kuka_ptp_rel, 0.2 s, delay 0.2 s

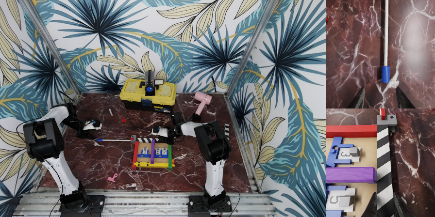R joints 21 115 63 -17 -41 -60, 334 -53 25, 1 71 -70, 100 -1 0, 22. L joints 17 116 84 -67 28 108, 348 329 64, -1 -49 -87, -100 -2 3, 45. Camera -109 -63 898, 62 -1 -79, 0 -100 2

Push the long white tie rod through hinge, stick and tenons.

R: GRIP(9.5)
L: PTP_REL {A1 -0.17, A2 0.15, A3 -1.30, A4 1.55, A5 0.65, A6 0.08}
L: GRIP(44.9)
